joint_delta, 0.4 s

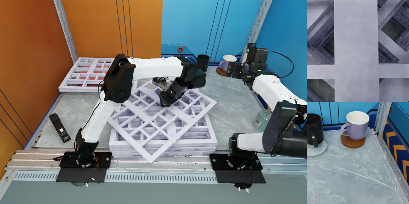R joints -8 55 43 -12 6 0, 334 -369 242, 89 -23 -39, -23 -97 4, 93. L joints -65 124 114 -87 -26 -112, 231 -20 120, 35 29 -89, 70 -71 4, 32. Camera -385 33 676, 74 0 -67, 1 -100 1

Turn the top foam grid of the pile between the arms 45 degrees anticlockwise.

L506520493499506500528
